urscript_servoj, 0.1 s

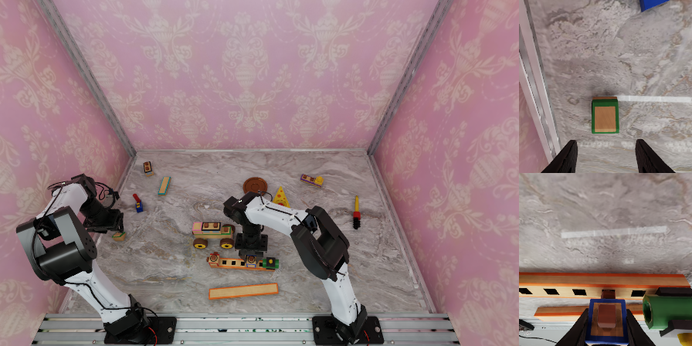R joints 48 119 90 -73 -15 50, 196 -21 47, -32 3 -95, -6 -100 -1, 31. L joints 30 107 81 -63 0 28, 298 478 64, -1 0 -100, 4 -100 0, 55. Camera -114 -57 872, 64 1 -77, 0 -100 -1
servoj([0.8442, 2.0708, 1.5676, -1.2664, -0.2642, 0.8754]) # right
rq_move(170) # right
servoj([0.5244, 1.8740, 1.4050, -1.1045, 0.0010, 0.4842]) # left
rq_move(104) # left

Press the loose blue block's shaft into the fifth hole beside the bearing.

servoj([0.8464, 2.0661, 1.5816, -1.2856, -0.2576, 0.8848]) # right
rq_move(198) # right
